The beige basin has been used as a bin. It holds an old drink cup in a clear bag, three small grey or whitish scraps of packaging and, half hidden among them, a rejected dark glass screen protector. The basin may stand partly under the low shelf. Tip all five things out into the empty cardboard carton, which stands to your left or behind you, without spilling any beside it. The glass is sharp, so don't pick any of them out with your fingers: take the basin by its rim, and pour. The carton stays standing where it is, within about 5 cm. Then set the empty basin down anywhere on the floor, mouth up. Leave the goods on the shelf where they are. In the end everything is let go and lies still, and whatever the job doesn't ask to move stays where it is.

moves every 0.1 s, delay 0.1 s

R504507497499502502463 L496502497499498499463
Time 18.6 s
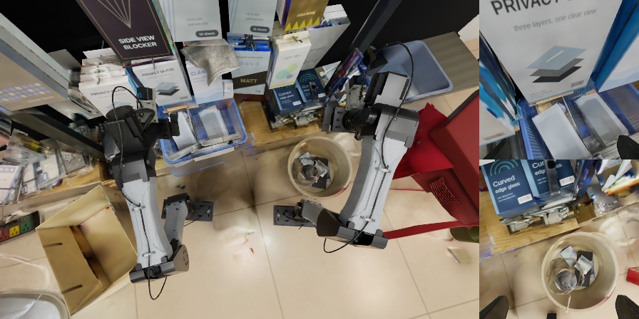C573 R576647325503588548600499495092 L439647332503553584600503495093

R508513494498504503463 L493504493499496498463
R514523489497508505484 L488507488497493496482
R517527485498510507500 L485510484496491495500
R512520487500508506500 L489505486499493495500
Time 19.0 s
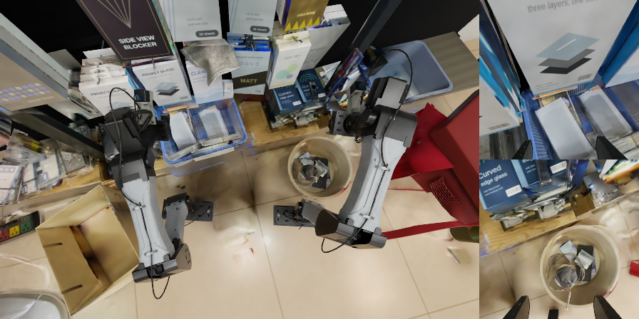C573 R580653323503590544599502489056 L435650330499557582600501501056

R511520487500508507500 L490503486500493495500
R512523487500508508500 L490505484499493494500
R515530484498510509500 L488507482498491493500
R510522489499507507500 L493504487499494494500
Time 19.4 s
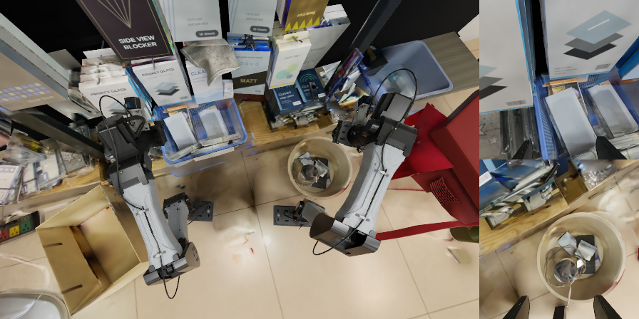C573 R586663318502592540597509477056 L430652325492560580599497512056

R509522488500506506500 L494504488499494495500
R511524487500507506500 L492506486499493494500
R514530483499509507500 L489508483499491494500
R509521489500507506500 L493505487500494495500
